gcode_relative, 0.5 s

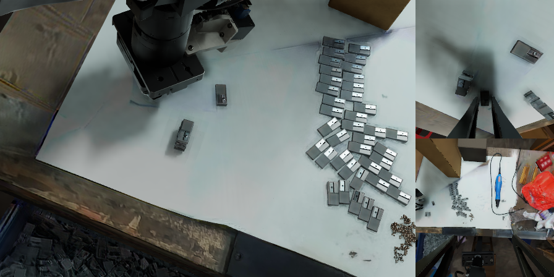R 274 -354 312, 46 -1 -89, -1 -100 1, 93. L 349 66 13, -1 0 -100, -72 -70 1, 24. Camera 1 -1 699, 41 -2 -91, 29 -95 15

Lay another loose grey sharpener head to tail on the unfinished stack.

T2 G91 G1 X0.3 Y0.2 Z13.8 A-0.1 B-0.2 C-0.7 S1.6
